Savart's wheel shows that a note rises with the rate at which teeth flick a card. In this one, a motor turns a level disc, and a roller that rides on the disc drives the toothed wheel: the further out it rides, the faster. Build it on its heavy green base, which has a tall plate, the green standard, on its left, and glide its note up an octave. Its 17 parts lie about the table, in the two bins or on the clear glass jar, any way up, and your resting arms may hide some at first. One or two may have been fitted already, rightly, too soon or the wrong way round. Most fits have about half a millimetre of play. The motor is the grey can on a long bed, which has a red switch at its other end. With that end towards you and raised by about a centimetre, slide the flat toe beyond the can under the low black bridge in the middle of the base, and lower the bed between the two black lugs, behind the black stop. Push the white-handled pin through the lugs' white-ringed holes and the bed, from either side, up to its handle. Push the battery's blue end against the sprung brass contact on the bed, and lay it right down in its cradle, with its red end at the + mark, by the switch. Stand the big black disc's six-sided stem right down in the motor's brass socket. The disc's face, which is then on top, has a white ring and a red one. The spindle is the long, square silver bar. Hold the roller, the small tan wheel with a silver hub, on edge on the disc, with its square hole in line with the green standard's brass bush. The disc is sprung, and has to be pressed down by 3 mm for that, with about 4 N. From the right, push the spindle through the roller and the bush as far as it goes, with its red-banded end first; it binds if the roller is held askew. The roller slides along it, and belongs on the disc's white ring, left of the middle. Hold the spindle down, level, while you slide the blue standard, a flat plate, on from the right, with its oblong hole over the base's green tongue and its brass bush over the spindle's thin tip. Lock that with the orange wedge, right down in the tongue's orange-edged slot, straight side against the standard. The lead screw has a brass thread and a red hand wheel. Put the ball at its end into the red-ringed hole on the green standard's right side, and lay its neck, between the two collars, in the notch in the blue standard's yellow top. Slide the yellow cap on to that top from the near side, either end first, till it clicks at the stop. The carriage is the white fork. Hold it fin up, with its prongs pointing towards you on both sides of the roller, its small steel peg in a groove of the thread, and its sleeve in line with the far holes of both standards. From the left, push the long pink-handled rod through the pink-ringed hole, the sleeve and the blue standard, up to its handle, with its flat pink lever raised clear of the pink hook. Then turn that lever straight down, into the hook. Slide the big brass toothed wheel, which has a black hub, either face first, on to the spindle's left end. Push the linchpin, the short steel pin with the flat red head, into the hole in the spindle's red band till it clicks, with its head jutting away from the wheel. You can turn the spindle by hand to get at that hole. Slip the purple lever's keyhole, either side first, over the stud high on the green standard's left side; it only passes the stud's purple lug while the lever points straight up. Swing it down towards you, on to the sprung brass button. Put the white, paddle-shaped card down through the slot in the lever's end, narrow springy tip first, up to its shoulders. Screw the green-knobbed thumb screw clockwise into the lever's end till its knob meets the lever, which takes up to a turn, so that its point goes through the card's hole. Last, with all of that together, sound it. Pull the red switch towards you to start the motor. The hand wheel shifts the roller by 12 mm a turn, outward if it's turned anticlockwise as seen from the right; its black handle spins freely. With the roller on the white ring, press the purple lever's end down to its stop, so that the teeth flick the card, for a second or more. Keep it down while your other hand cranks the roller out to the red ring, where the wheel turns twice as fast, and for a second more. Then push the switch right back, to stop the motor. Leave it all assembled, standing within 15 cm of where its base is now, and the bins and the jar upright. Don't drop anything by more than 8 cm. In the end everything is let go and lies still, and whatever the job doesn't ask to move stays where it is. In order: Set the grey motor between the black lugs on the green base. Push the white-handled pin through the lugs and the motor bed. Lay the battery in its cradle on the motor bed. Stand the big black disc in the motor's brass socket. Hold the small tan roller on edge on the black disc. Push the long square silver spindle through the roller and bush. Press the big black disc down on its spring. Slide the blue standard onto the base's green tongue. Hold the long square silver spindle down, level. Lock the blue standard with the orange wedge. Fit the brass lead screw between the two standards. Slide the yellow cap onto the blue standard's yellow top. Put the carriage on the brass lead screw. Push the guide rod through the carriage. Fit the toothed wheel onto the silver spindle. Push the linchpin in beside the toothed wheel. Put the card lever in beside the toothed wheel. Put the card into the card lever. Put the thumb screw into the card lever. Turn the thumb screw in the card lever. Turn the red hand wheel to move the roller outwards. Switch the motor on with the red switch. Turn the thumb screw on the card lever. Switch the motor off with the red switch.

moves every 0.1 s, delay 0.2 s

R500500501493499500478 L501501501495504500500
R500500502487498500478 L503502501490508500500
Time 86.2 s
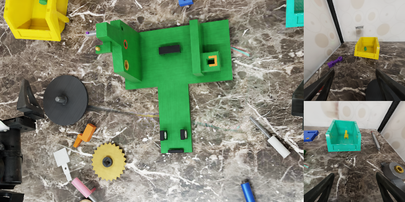C571 R527655271520544588598489483094 L366648272478518596597512520094

R505496505482498500488 L503502502485511499500
R510489507481499499500 L504503504482513498500
R520493504478499498500 L507509503479515496500
R525499500475498496500 L510516499477516494500
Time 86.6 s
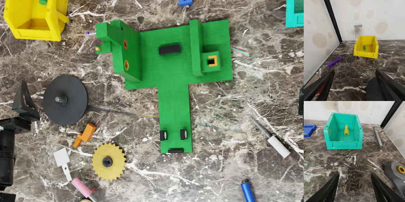C571 R528654273519555581598487485072 L365645273484524596598512513094

R532503497473497496500 L516514494477516491500
R534506496472496496500 L520509492478517489500
R536510493471494496500 L525501489480517488500
R537511489471493497500 L527496487482517487500
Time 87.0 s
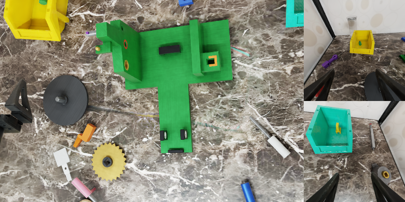C571 R539651277522569569597482487072 L368646273499542591600507498094

R536510486472491500500 L532493483483517487500
R536508485473490501500 L534490481483516486500
R532509483474488505500 L537485478484516486500
R528509482474487507500 L539481476484516485500
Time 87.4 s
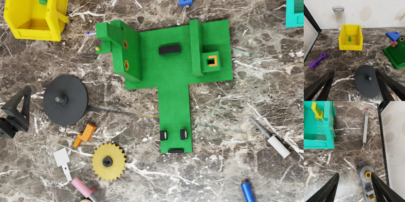C571 R551652277522582553597478494072 L374644271515553584599496485094

R516510482477487512500 L541479473485516486500
R506510483480487515500 L542478470485516487500
R496509484485489514500 L535483473488513489500
R492509486490492511500 L531484473488512491500
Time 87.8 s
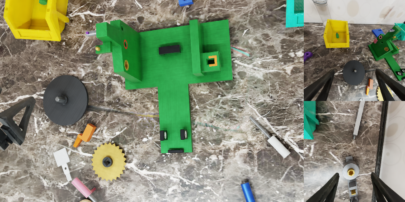C571 R564653275512593534599485506072 L385637265535561571594481470094

R491509488494495507500 L527484475489510493500
R493507492496497505500 L525482477491509495500
R496508494497498504500 L522481480493508495500
R496508494497498504500 L516486484495506496500
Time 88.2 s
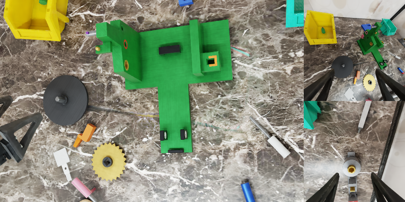C571 R563655273504596529599492512072 L394633258545565561589473463094

R497508494497499504500 L512487486495505499500
R497508494497499504500 L511488488496504501500
R496507494497499504500 L510486489497504502500
R496507494497499503500 L507487491498503503500
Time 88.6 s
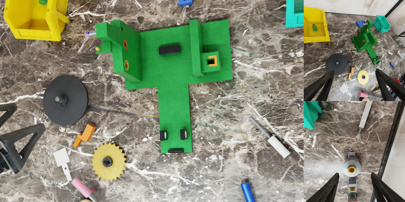C571 R563655273504596529599492513072 L397630255549567556587470460094

R496507494497499503500 L504489491498503504500
R497507494497499503500 L504489492498503504500
R498504495498499502500 L504489492499503505500
R498502496 L502491494499502504500
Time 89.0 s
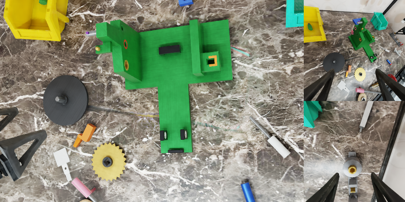C571 R563656272502596528599494513072 L400628253549570552586470458094

R498500498 L501494496499501503500
L499496497
R500498501 L499496498
R500498501 L500495499
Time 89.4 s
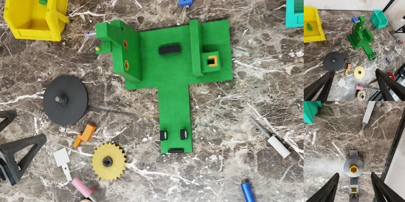C571 R563658271500596526599496514072 L400626251549571550586472457094

R500498501 L500495499
R500498501 L500495500
R500498501 L500497500
R500498501
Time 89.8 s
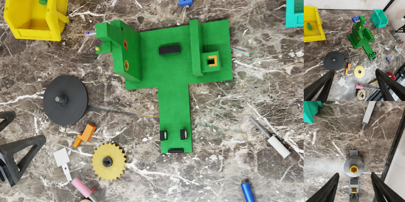C571 R563658271500596526599496514072 L400626251548572550586473457094

R500498501
R500498501
R500498501
R500498501
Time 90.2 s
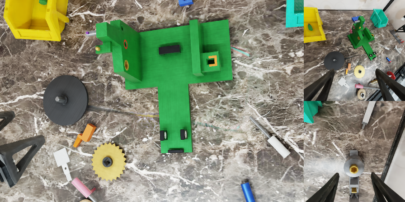C571 R563658271500596527599496514072 L400625251548572550586473457094

R501498501
R501498501
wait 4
R499503503500501500500
R497508505500500501500
R498513506
R499517506
R498520505
R497519503
R496519502
R496519502
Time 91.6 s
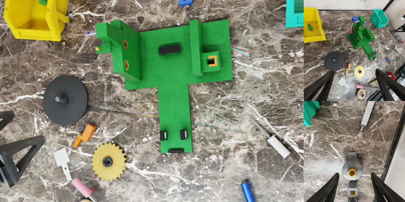C571 R563659272501596528599495514072 L400625251548572550586473457094

R495521502
R494522502498501502500
R495520501498501502500
R495516501
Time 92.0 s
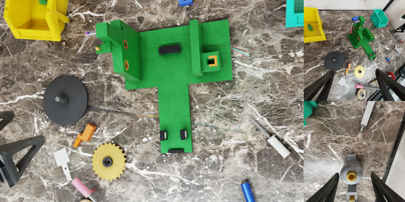C571 R563662273501596528599495514072 L400625251548572550586473457094

R496514500
R496513499
R495513499497501502500
R495513499497501502500
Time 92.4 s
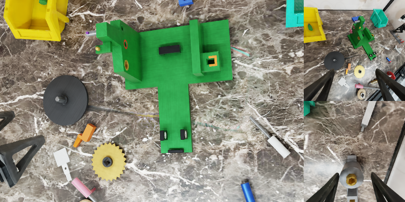C571 R563662274501596529599494514072 L400625251548572550586473457094

R496512498497501502500
R497507499
R499502499
hold
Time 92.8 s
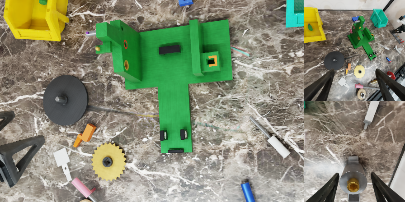C571 R562666273500597526599496513072 L400625251548572550586473457094

R500499501501499500460
R500499500501499500460
R500499500500499500460
R500499500500499500460
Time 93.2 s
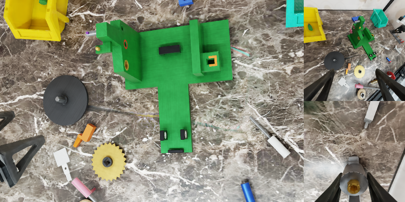C571 R562666273500597526599497513050 L400625251548572550586473457094

R500499500500500500460
R500499500500500500460
hold
hold
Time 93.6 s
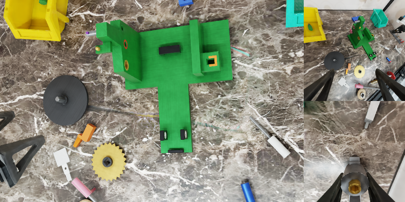C571 R562666273500597526599497513050 L400625251548572550586473457094

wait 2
R500491500
R500482500
R500473500
R501465501
R488468503498501497490
R474473503495503494490
R476478502496503494490
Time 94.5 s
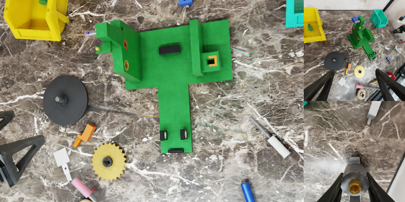C571 R561663272498598522599499513050 L400625251548572550586473457094

R472479504497504495490
R476477507499506495490
R478475510500507494490
R472474513501506494490
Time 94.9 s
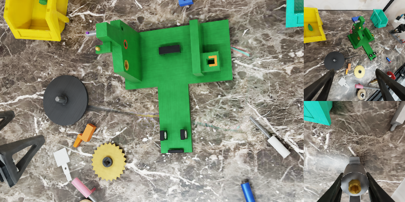C571 R549663273498599515599499516050 L400625251548572550586473457094

R467475514502505495490
R470478511501505496490
R470480510502506496490
R470481510502506497490
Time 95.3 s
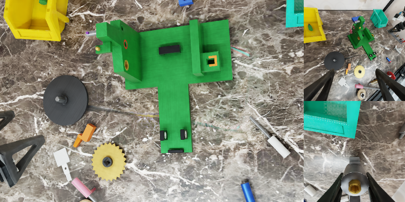C571 R536658277501599513599497514050 L400625251548572550586473457094

R472484510502506497490
R469483511502506497490
R468484511502506498490
R470484510502506498490
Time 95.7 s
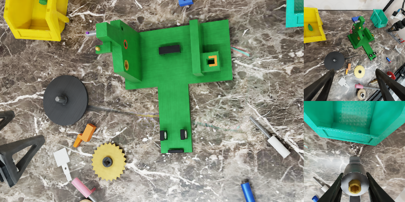C571 R526656279501599513599497513050 L400625251548572550586473457094

R468484508503506498490
R467483507503506499490
R469484507503505498490
R467483508504505499490
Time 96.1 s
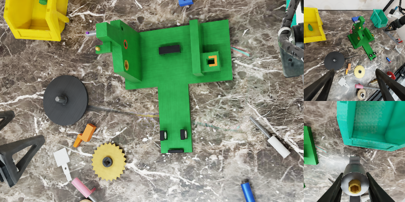C571 R513654281501599513599497512050 L400625251548572550586473457094

R466483507504506499490
R469484506504506499490
R467484505504506500490
R466484504504506500490
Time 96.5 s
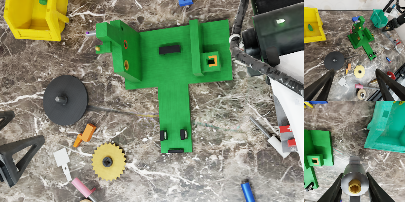C571 R500652282500599514599499511050 L400625251548572550586473457094

R469485504504506500490
R466484504505505500490
R464484502505505501490
R467485502505505501490
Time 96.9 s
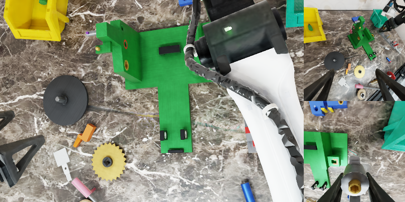C571 R486650281498599515600501509050 L400625251548572550586473457094

R465485501504505501490
R464486501504506501490
R467487501504506501490
R466489498505506500490
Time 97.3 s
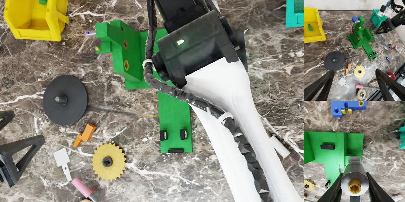C571 R475648280496599515600502509050 L400625251548572550586473457094

R465490496505505500490
R468490498505505500490
R470496498505505497490
R476500499506505495490
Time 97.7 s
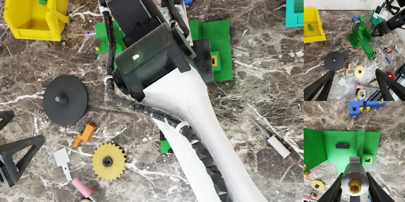C571 R460649277495599516600504508050 L400625251548572550586473457094

R481503499506504493490
R487502500505504494490
R493501506506504496490
R499499510506504498490
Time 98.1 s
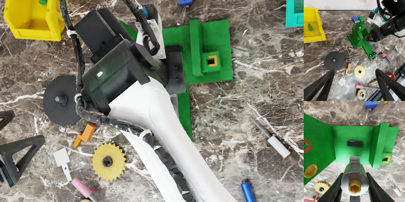C571 R452652274499599516600500508050 L400625251548572550586473457094

R502499512507504498490
R502498512507503498490
R503501510506503498490
R503503509505502498490
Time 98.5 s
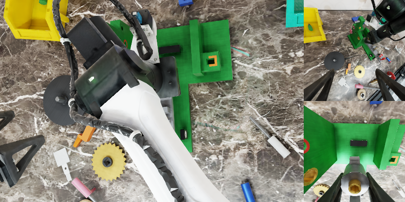C571 R450655274500599517600498507050 L400625251548572550586473457094

R503504508505502498490
R503504508505502499490
R502503509505502499490
R502498509505502499490
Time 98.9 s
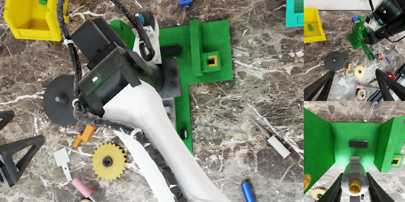C571 R450658274501599516600498506050 L400625251548572550586473457094

R501494510506502499490
R501494510506502499490
R501494510506502499490
R502494510506502499490
R501494510506502499490
R501494510506502499490
R501494509505502499490
R501494509505501500490
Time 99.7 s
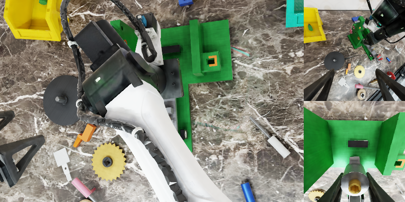C571 R451659274502599516600497506050 L400625251548572550586473457094

R501495507504501500490
R500495505
R501496502
R500497500
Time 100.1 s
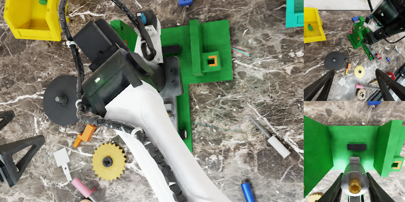C571 R451658276503598520600496505050 L400625251548572550586473457094

R500497500
R500497500
R500497500
R500497500
R500497500
R500497500
R500497500
R500497500
R500497500
R500497500
R500497500
R500497500
R500497499
R499497499
R502496501502500501490
R504494503504501501490
R504495502503501501490
R503497498
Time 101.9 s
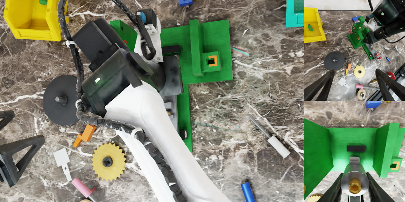C571 R451658277503597523600496504050 L400625251548572550586473457094

R502501497
R502504495
R502505494
R502505494
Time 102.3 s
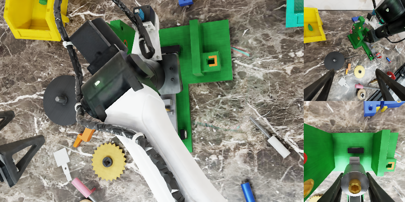C571 R451656277503597526600496504050 L400625251548572550586473457094

R502504495
R500501497
R499499498
R499498499
